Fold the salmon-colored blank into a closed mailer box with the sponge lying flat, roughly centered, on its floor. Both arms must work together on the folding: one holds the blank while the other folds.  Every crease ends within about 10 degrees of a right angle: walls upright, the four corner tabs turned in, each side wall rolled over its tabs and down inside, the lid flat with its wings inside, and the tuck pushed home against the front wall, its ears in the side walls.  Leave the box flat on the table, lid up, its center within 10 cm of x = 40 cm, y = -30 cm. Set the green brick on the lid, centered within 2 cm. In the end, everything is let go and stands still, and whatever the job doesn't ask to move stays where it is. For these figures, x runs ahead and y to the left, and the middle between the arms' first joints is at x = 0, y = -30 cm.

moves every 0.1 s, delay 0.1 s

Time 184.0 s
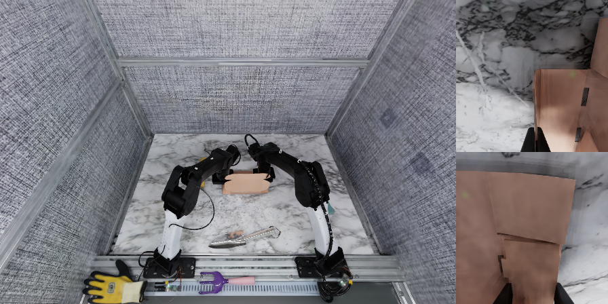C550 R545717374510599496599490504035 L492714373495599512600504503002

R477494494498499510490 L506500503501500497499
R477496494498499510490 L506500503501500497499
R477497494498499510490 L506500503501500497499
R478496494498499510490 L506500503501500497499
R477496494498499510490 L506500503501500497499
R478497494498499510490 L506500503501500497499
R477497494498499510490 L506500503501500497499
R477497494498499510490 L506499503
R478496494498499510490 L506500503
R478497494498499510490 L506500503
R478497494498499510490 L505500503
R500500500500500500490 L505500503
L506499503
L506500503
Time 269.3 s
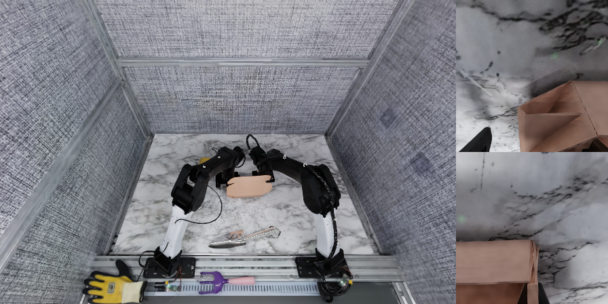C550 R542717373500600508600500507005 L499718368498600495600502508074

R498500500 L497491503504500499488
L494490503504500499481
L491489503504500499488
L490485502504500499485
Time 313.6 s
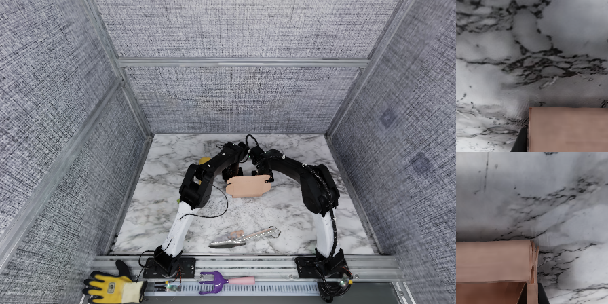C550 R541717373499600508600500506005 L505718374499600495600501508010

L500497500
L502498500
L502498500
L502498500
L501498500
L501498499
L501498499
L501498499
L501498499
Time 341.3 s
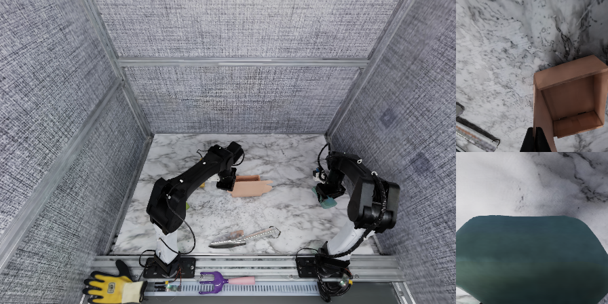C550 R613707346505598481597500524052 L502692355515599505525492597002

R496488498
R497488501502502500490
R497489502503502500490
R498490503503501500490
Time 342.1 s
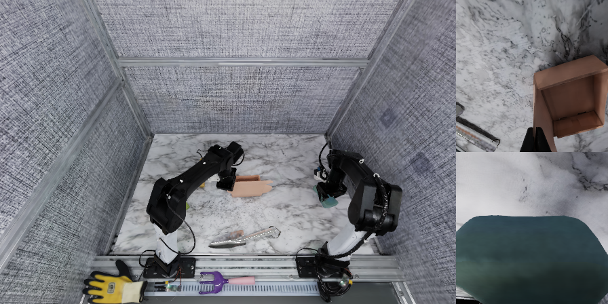C550 R613703345505598482598499522052 L502692355515599505525492597002

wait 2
R489500509500508500490
R479498518500516500490
R470497525499522499490
R468501526497526500490
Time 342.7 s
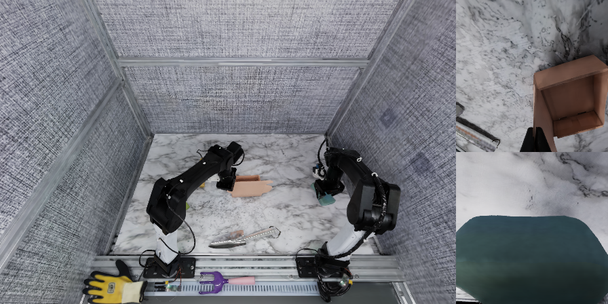C550 R608701351504599485599498514052 L502692355515599505525492597002

R468504522495529500490
R469504521494531500490
R468503521495531499490
R468503522495531499490
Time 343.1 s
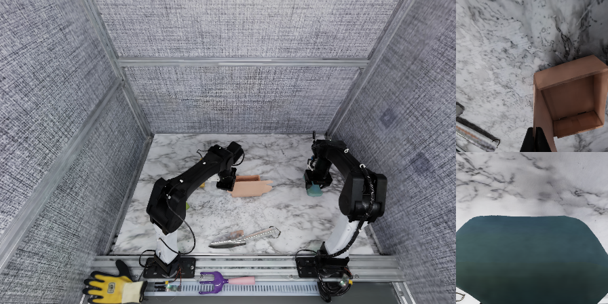C550 R597700360500599483599498488052 L502692355515599505525492597002

R468503521495531499490
R468503521494531499490
R468504521494532499490
R468504521494531499490
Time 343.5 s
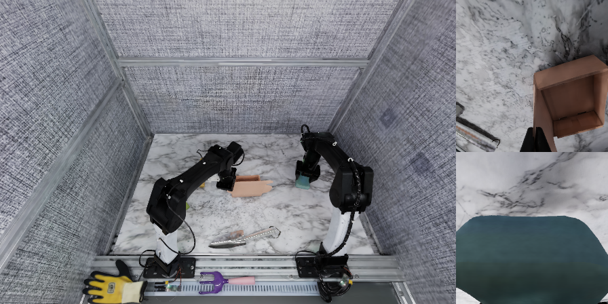C550 R586698369496599484592498462052 L502692355515599505525492597002

R467505518494531499490
R466506516494531499490
R464507512493531499490
R462508511493531499490
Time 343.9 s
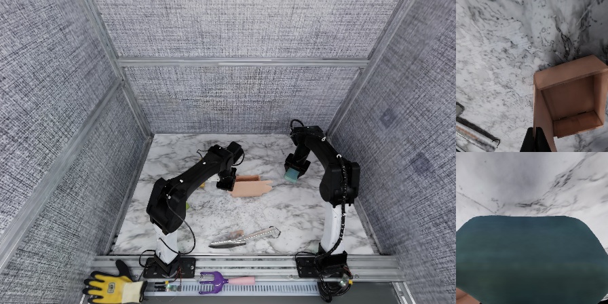C550 R575697376491598485579497438052 L502692355515599505525492597002

R461509508493531499490
R461510505494531499490
R460511501494531498490
R460512499494531498490
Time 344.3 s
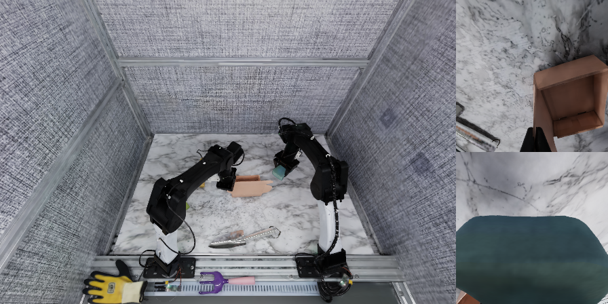C550 R562697378487598485559495420052 L502692355515599505525492597002

R459513500495531498490
R459514501496531498490
R459514503497531498490
R459514505497531498490
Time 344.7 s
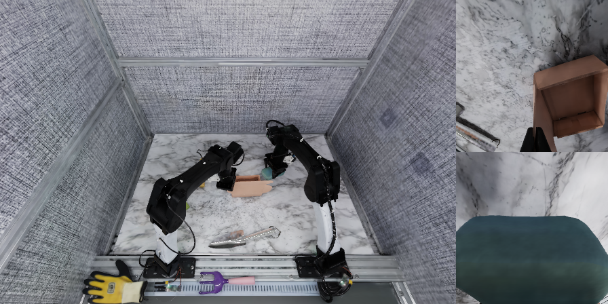C550 R548697376485598485536492407052 L502692355515599505525492597002

R457515503498525499490
R457517501498518499490
R459517499498512499490
R472515502499508499490
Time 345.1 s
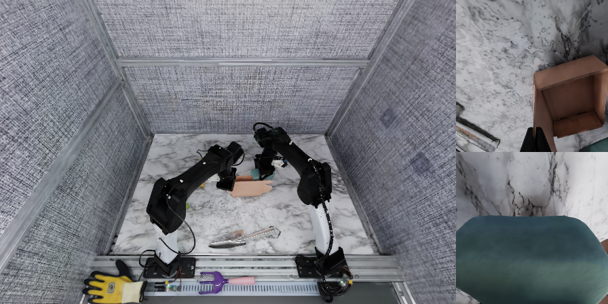C550 R534698375483598487519491402052 L502692355515599505525492597002

R478515501499506499490
R483515500499505499490
R482516500499504499490
R482516500
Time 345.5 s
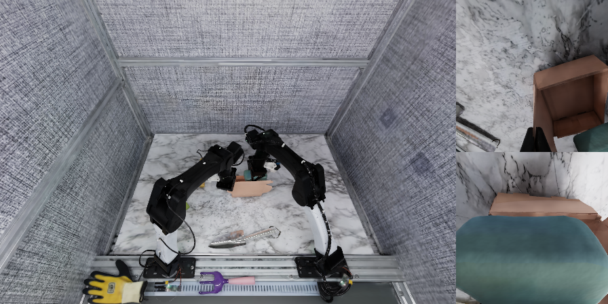C550 R528699373482598488515490402052 L502692355515599505525492597002

R484516500
R488515502
R491514503
R491514503
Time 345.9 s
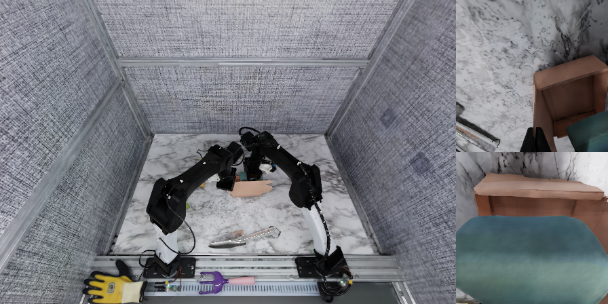C550 R523700372482598488514490401052 L502692355515599505525492597002

R490515502
R490515502
R492514503
R496514504
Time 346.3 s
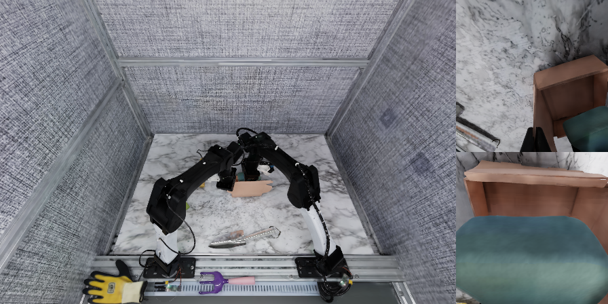C550 R521700371482598488514490401052 L502692355515599505525492597002

R498513505
R499513505
R499513505
R499513505
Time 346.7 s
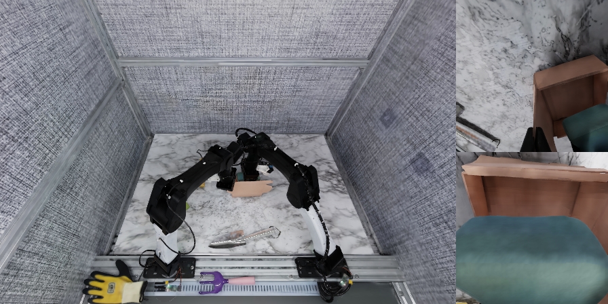C550 R520701371482598488513490401052 L502692355515599505525492597002

R500512504
R500507502
R500502502
hold
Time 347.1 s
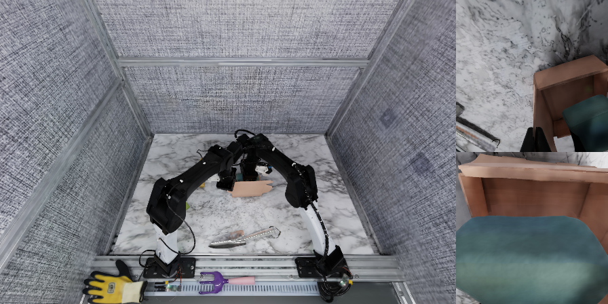C550 R520703372482598487513490401052 L502692355515599505525492597002

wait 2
R501511497500500501490
R500519494500500503490
R501518493
R497505497503500504490
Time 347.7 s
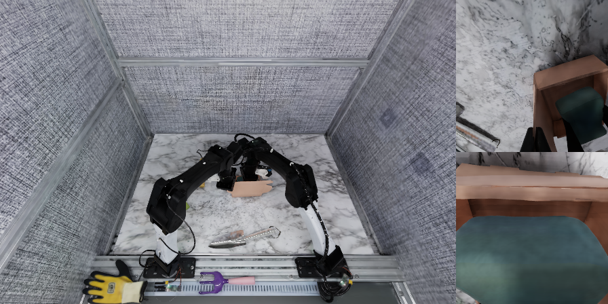C550 R522713369485597482513484402052 L502692355515599505525492597002

R492494503506500506490
R492494501505500505490
R493496499504500504490
R493495498504499504490
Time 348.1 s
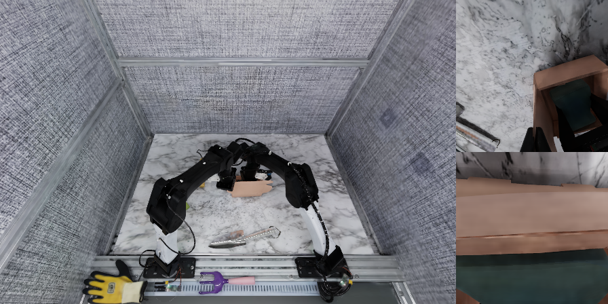C550 R521717370483597485513487402052 L502692355515599505525492597002

R494492498503499503490
R495494497502499503490
R494497496502499502490
R494500495502499502490
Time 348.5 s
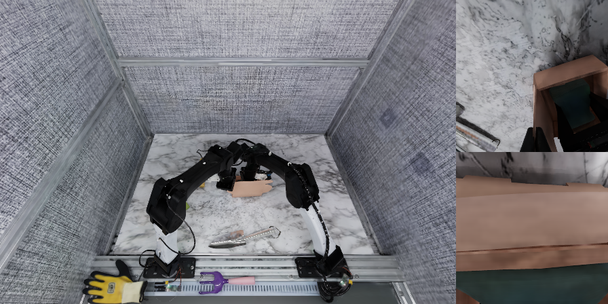C550 R521717370483597485512488402052 L502692355515599505525492597002

R494503495502499502490
R494502495502499502490
R494502496
R494501496
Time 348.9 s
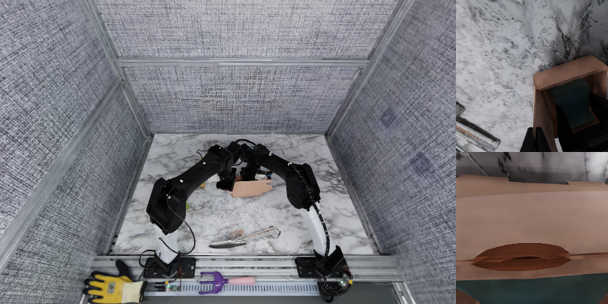C550 R520717369482597487512489401052 L502692355514599505525492597002

R495501496
R495501496
R495501495
R495502495
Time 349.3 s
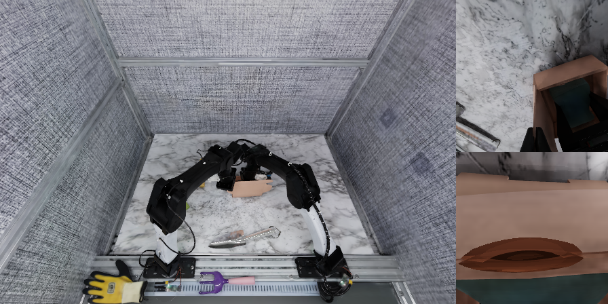C550 R520717370481597488512490401052 L502692355514599505525492597002

R496501496
R498501496
R500501496
R502501496
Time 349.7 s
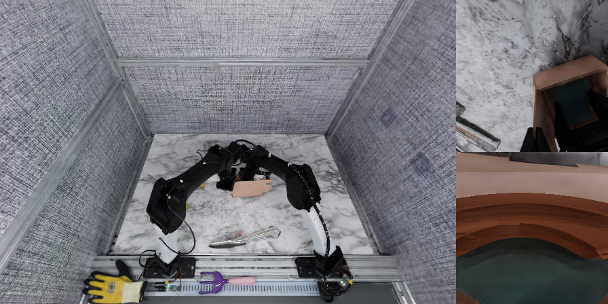C550 R519717369481597489513492401052 L502692355514599505525492597002

R502501496
R502501497
R501501497
R501501497
R501501498
R501500498
R501500498
R501500498
R501500498
R501500498
R501500498
R501501498
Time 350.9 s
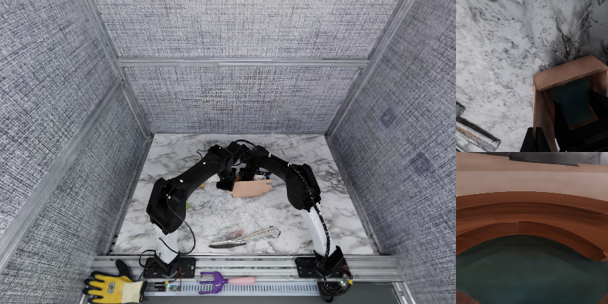C550 R519717369480597489513491401052 L502692355514599505525492597002

R501501498
hold
R502501499
R502501500
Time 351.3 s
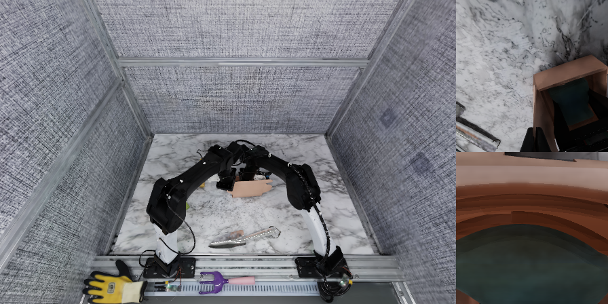C550 R518717369479597488513491401052 L502692355514599505525492597002

R502501500
R502501501
R502501501
R502501501
R502501501500500499514
R502501501500500499508
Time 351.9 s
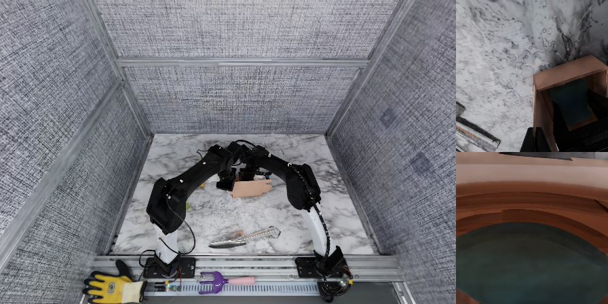C550 R518717368479597487513490401054 L502692355514599505525492597002

R501501502500500499505
R500501505
R501501505
R501501505
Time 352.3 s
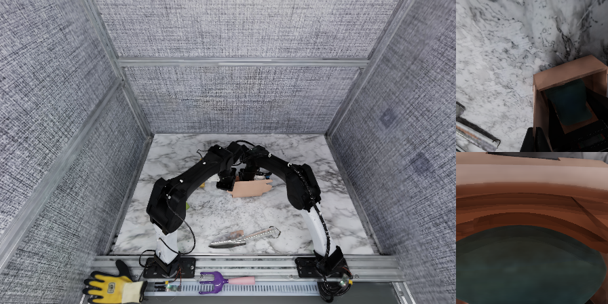C550 R518717367479597486513488402060 L502692355514599505525492597002

R501501504
R501501504
R500501504
R500501504
R501501504
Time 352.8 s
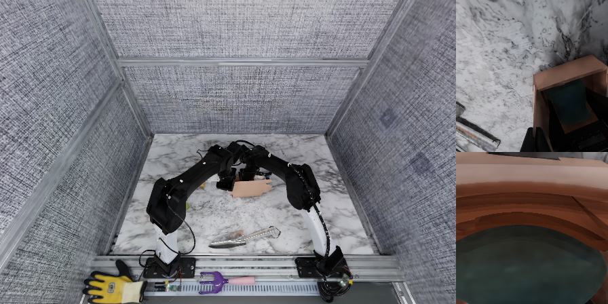C550 R518717367480597485513488402060 L502692355514599505525492597002

R500501504
R500501504
R500501504
R500501503
R500501503
R500501502
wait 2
R501492502
R503483503
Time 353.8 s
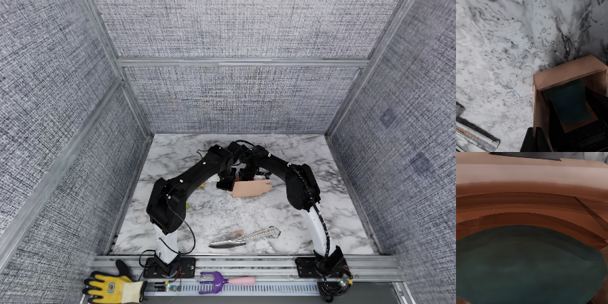C550 R518717368480597486514489402060 L502692355514599505525492597002

R505474504
R504465502
R505458501499500503500
R505457499499499504500
